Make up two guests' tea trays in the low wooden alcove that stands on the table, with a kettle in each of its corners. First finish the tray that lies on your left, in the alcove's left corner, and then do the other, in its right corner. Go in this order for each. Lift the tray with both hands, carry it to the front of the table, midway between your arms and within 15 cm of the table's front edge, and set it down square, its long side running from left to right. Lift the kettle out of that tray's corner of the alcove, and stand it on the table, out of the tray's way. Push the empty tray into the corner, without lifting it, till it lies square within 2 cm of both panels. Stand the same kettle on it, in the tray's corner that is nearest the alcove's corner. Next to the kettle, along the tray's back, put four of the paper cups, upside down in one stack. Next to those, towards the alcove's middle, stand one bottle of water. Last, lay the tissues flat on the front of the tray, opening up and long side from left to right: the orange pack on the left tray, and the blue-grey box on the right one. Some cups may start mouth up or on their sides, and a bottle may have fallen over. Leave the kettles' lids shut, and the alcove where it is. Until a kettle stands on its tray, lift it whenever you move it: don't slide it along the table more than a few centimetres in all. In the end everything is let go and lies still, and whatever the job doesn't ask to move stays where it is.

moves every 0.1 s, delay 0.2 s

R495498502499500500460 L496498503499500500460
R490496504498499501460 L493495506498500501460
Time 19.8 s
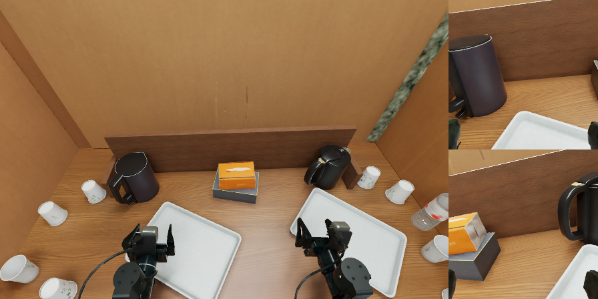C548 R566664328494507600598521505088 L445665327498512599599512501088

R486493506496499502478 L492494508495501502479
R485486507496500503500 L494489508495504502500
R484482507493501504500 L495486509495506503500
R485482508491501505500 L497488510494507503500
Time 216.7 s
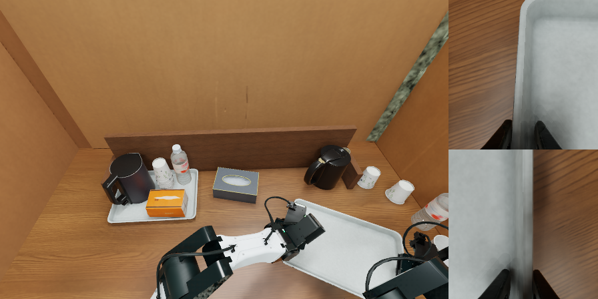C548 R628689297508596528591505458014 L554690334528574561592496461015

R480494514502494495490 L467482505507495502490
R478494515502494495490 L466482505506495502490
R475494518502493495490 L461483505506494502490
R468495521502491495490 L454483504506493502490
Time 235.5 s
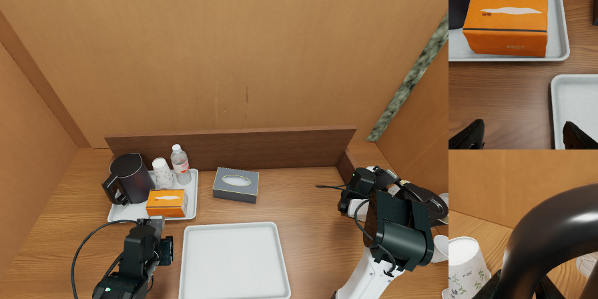C548 R647675365590521537539496408019 L449673320499570571600500502054

R500491504503499499490
R500492504
R500494503
R500495503
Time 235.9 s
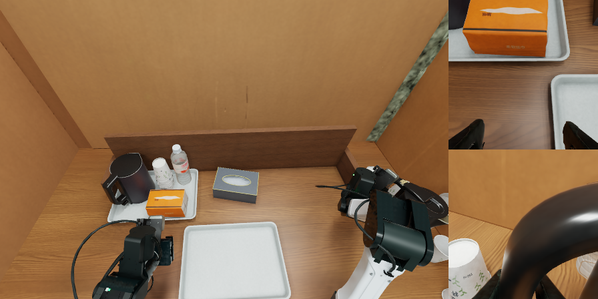C548 R647674365590520538539497408019 L449673320499570571600500502054

R500496502
R500497502
R499497501
R499498501
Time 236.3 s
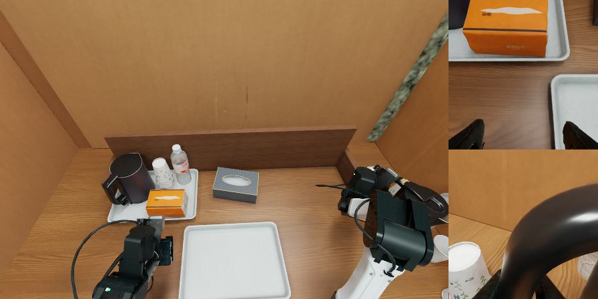C548 R648673366590519538539498408019 L449673320499570571600500502054

R499498501
R499498501
R499498501
R500498500
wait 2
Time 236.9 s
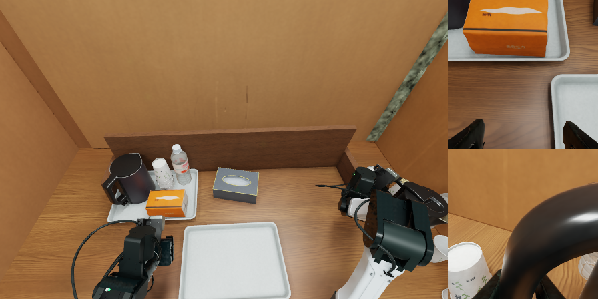C548 R647673366590519538540498408019 L449673320499570571600500502054

hold
hold
hold
hold
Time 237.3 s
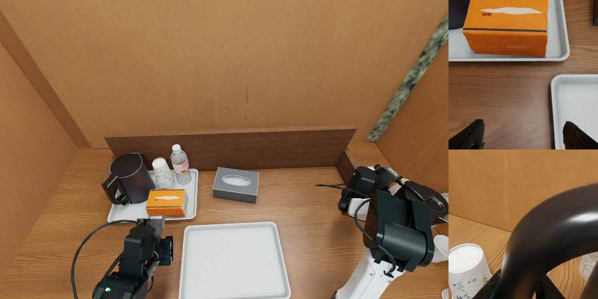C548 R647673366590519539540498408019 L449673320499570571600500502054

R494512499499500501490
R488522499498499501490
R488525498497499502490
R489538495494500503490
R490547493492500503490
R491548493492501504490
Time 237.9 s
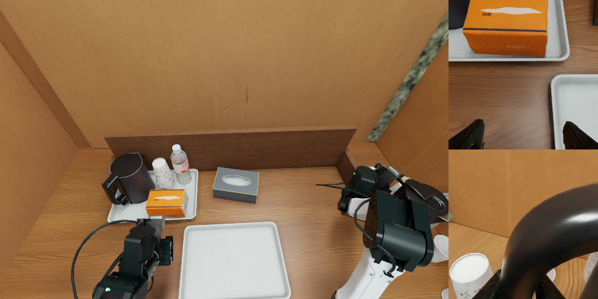C548 R647670367590515540541502409019 L449673320499570571600500502054

R492553493490501505490
R492551492491501504490
R492549492492500504490
R492548492491500504490
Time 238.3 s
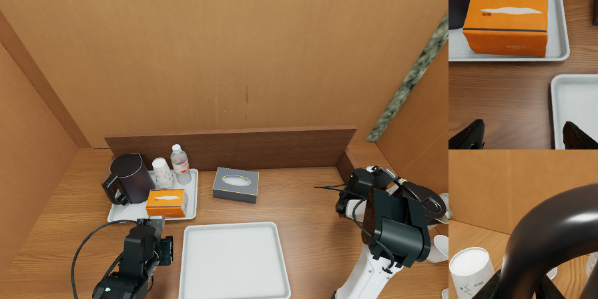C548 R647673367590514540540502409019 L449673320499570571600500502054

R495540492492501504490
R499531492493501503490
R498529492493501503490
R497529493493501503490
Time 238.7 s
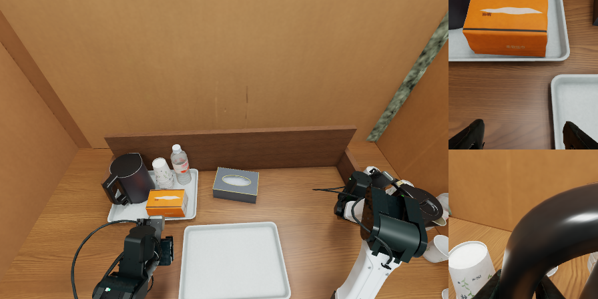C548 R646676367590514540540503409019 L449673320499570571600500502054

R496529494493501503522
R496529494493501503522
R496530494493501504516
R496531494495501505500
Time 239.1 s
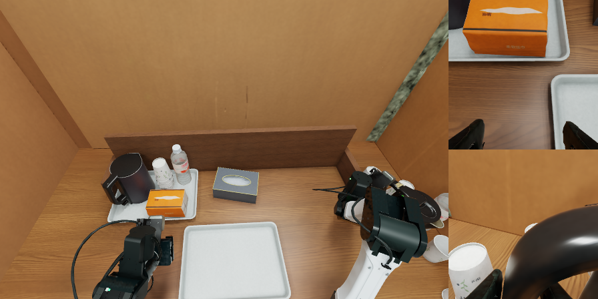C548 R647676367591513540540501408039 L449673320499570571600500502054

R496531495495500505500
R496530496495500505500
R497527495496500505500
R497521495497500504500
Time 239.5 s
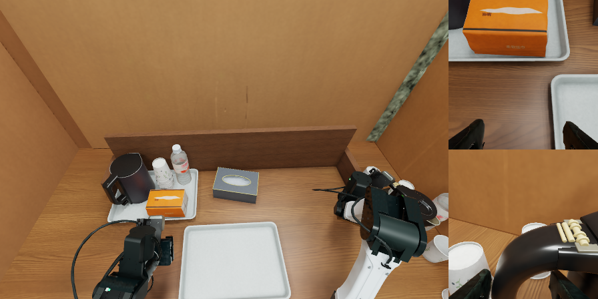C548 R647678366591515538539499408040 L449673320499570571600500502054

R498513496498500502500
R498509497
R499506498
R500502499
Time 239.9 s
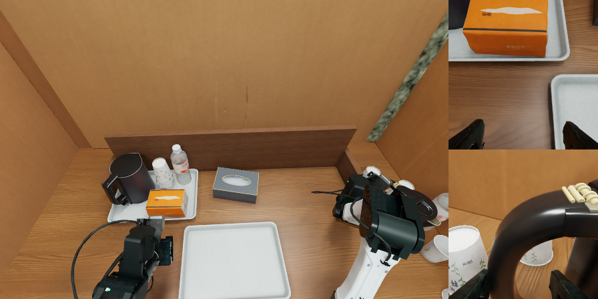C548 R646682365591518538539499408040 L449673320499570571600500502054

hold
hold
hold
hold
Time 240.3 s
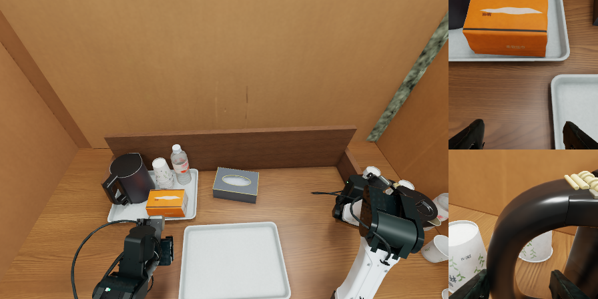C548 R646683365591518538539498408040 L449673320499570571600500502054

R488494494501500500500
R475487489502499500500
R476483490503500499500
R475473491506500499500
R471472490506499499500
R464477488503495501530
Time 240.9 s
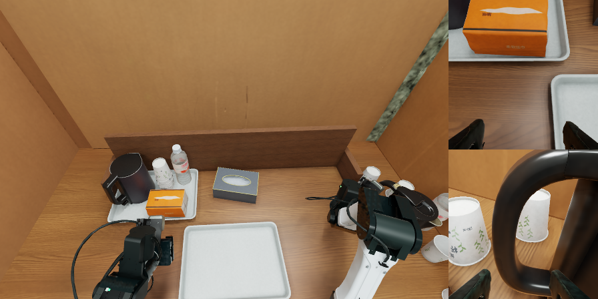C548 R639685361590522538540494408040 L449673320499570571600500502054

R462480490501491503530
R462482490500490505514
R462483492500488505500
R461484494501487506500
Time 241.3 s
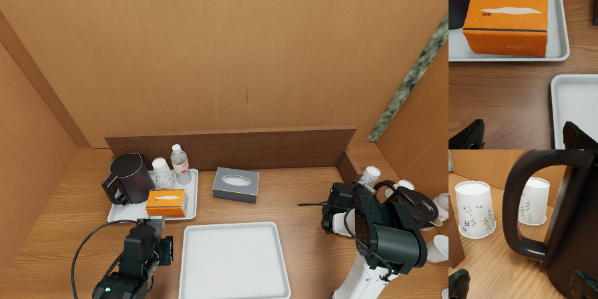C548 R626685355586529541546488412070 L449673320499570571600500502054

R461487495500486507500
R462488496501487507500
R463489497501487508500
R464490497501487508500
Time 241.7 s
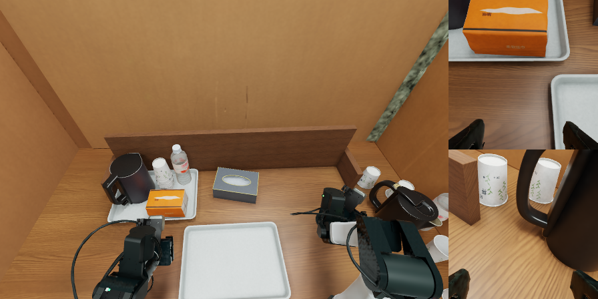C548 R614686349579538547557482420070 L449673320499570571600500502054

R464490497502488508500
R464490498502488508500
R464492497501489508500
R465492497501489509500
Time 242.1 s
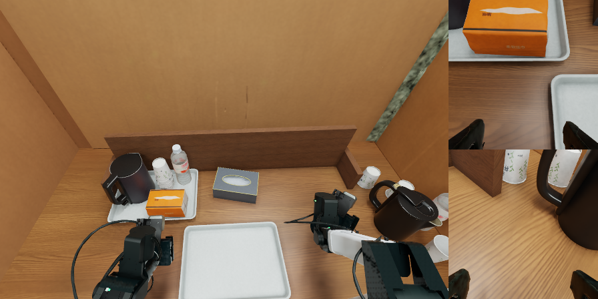C548 R605687345572546552565479427070 L449673320499570571600500502054

R465492496501489509500
R464491497501489510500
R462490499501489510500
R460486502502489511500
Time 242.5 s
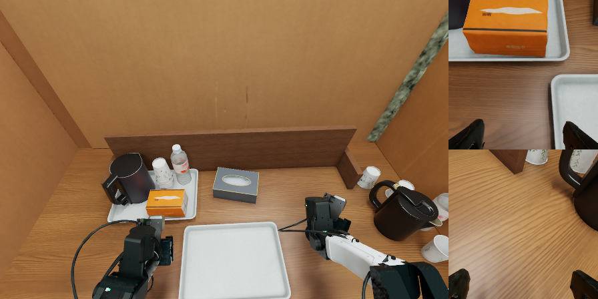C548 R593688341562556555575477438070 L449673320499570571600500502054

R458481506504489511500
R455478507504489513500
R453478507504488514500
R451481503502488514500
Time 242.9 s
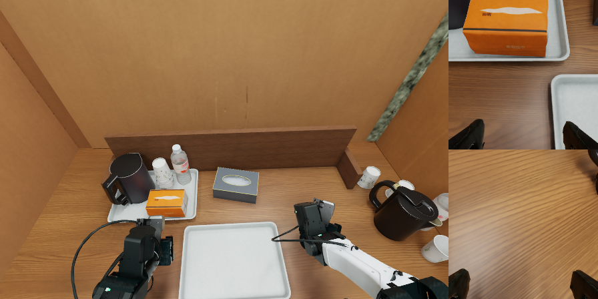C548 R582690336552565555583476450070 L449673320499570571600500502054

R450483501501488514500
R449485499500489515500
R449486498499489515500
R449490497497489515500
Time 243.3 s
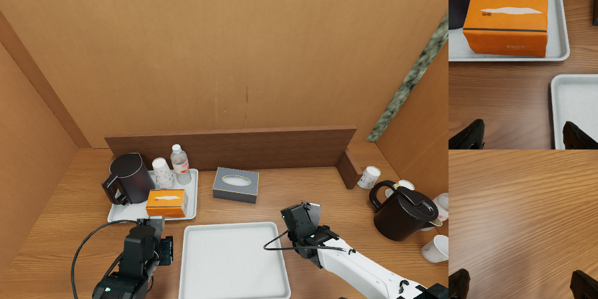C548 R569690332540574554591477464070 L449673320499570571600500502054

R448493496495489515500
R448496494494489514500
R448498492492489513500
R447496492492489514500
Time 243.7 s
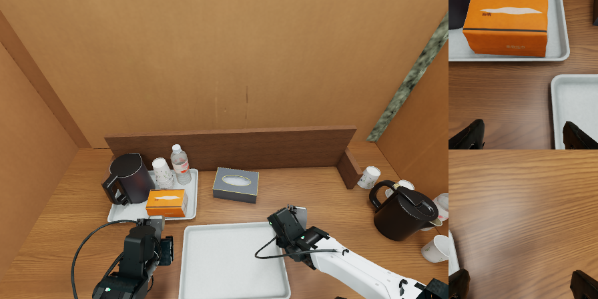C548 R556692327528582550596481478070 L449673320499570571600500502054

R446494492493490515500
R446494491493489515500
R446495489492489515500
R446497490493490514500
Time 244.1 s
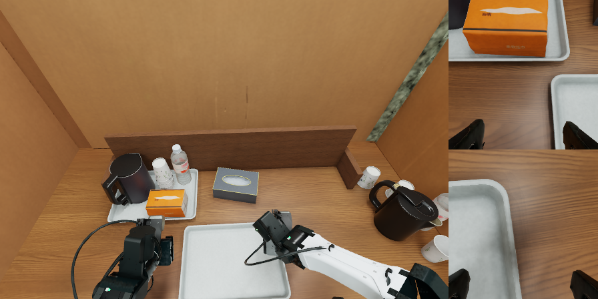C548 R545694323518588544598485491070 L449673320499570571600500502054

R447498491495492514500
R459495496497495512500
R473500499499498510500
R483503501500500508500
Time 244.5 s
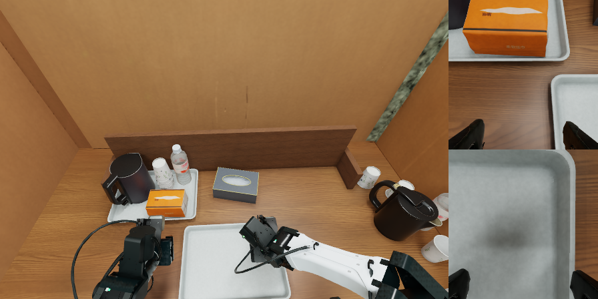C548 R534697318508593537600491502070 L449673320499570571600500502054

R489508499499500506500
R495511495498499503500
R495509495498499503500
R492506498500499504500
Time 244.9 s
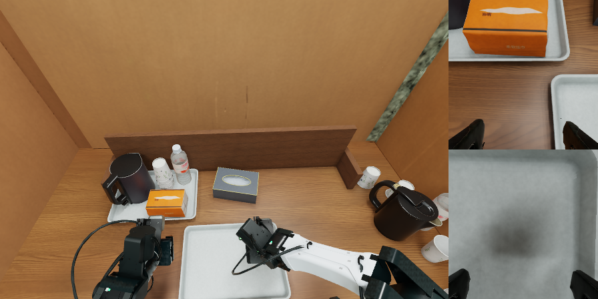C548 R531700318505593536600494502070 L449673320499570571600500502054

R489505500501499506500
R489505501501499506500
R490505501500500505500
R490505501500499505500
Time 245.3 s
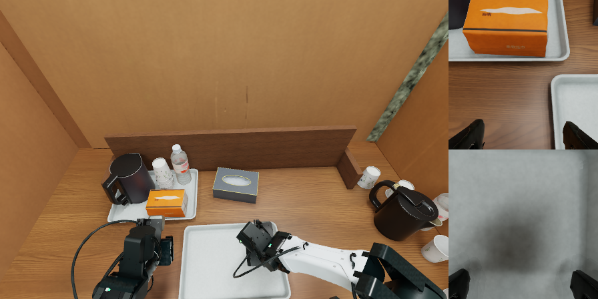C548 R531704317505593536600494503070 L449673320499570571600500502054

R490504501500499505500
R491501500500499505500
R491499500500499505500
R491497500500499505500
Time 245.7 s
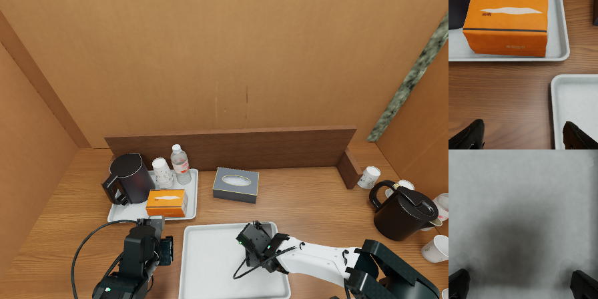C548 R531706318504593536600495503070 L449673320499570571600500502054

R491497500500499505500
R491497500500499505500
R491496501500499505500
R492496500500500504500
